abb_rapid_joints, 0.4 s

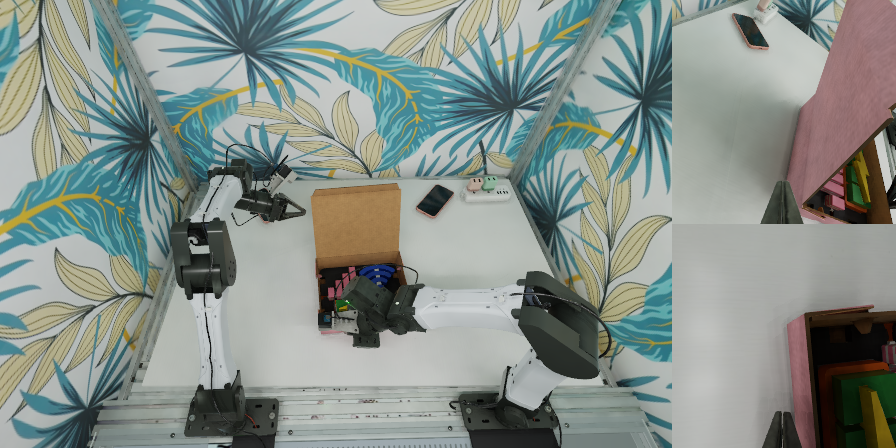R joints 62 97 55 -20 -4 -30, 174 42 56, 14 45 -88, 99 0 16, 0. L joints 1 130 116 -69 65 51, 465 160 175, 6 -90 -43, -83 -28 48, 0. Camera -128 65 859, 62 0 -78, -2 -100 -2
T_ROB_R: MoveAbsJ [61.7,96.6,55.0,-20.3,-3.7,-29.8], vmax, fine, tool0;
T_ROB_R: g_MoveTo 0.0;
T_ROB_L: MoveAbsJ [0.8,130.2,116.1,-68.5,64.9,50.9], vmax, fine, tool0;
T_ROB_L: g_MoveTo 0.0;

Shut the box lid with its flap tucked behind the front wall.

T_ROB_R: MoveAbsJ [60.2,99.2,54.1,-16.4,-4.4,-30.5], vmax, fine, tool0;
T_ROB_L: MoveAbsJ [-4.7,123.2,104.5,-52.9,63.6,40.2], vmax, fine, tool0;
